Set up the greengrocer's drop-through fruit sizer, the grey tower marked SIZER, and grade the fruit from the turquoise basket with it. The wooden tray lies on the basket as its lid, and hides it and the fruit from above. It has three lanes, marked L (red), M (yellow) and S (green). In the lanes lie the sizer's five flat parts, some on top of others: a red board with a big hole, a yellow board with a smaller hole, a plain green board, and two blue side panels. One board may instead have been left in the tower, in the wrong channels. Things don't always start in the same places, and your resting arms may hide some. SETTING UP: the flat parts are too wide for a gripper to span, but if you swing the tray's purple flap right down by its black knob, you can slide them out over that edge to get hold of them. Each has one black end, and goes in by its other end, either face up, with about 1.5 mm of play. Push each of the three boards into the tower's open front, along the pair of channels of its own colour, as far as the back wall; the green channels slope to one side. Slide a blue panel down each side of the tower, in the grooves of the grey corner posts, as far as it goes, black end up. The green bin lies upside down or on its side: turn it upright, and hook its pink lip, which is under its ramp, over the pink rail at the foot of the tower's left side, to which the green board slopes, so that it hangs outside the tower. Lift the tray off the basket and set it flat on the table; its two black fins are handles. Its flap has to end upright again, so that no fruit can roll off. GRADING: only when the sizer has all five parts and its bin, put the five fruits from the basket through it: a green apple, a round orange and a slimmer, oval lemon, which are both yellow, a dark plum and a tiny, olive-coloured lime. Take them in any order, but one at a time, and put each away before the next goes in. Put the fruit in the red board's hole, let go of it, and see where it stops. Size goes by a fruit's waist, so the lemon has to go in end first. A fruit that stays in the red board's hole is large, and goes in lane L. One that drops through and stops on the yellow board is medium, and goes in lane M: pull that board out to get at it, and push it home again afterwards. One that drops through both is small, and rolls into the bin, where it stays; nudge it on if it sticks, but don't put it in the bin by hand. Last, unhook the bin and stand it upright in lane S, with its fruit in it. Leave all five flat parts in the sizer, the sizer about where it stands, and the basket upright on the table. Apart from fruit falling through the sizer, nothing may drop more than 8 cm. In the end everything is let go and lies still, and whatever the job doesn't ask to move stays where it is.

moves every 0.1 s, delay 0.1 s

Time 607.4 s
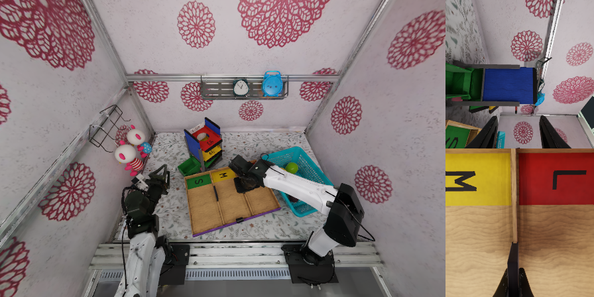C550 R529675332491596526596501529009 L443645339519500598500400500050

R496543503
R498542502498498498493
R499538501498498498492
R500535500498498497492
R501532500498499497492
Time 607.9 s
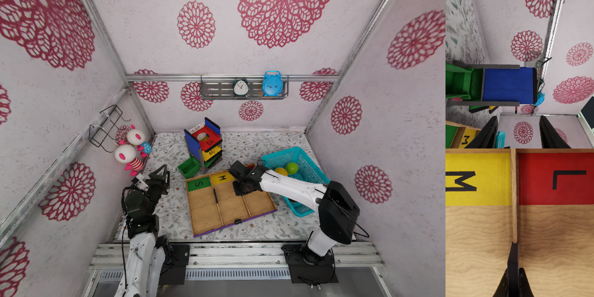C550 R528685333490596527596502530009 L443645339519500598500400500050

R502528499498499497493
R503527498498499496492
R503527497497499496492
R504529497497499496492
R504531496497499496493
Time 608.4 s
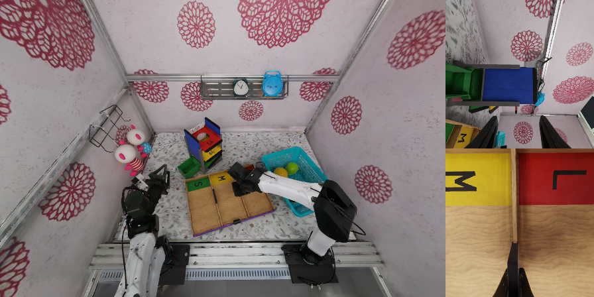C550 R527688334489595528595503530009 L443645339519500598500400500050

R505530495497499496492
R505526495497499496492
R504522496497499496492
R504520496497499496492
R504520496497499496492
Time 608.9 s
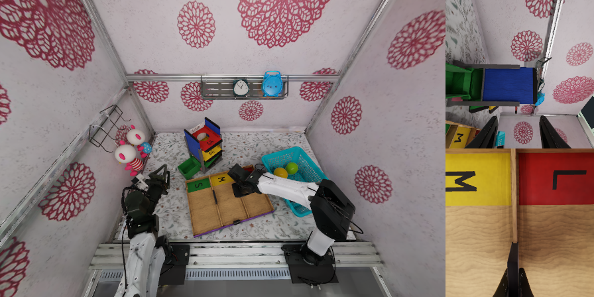C550 R527691334489595528595503530009 L443645339519500598500400500050

R505520495496499496492
R505518495497499496492
R505513495497499496492
R505511496498499497492
R505511496498499497492
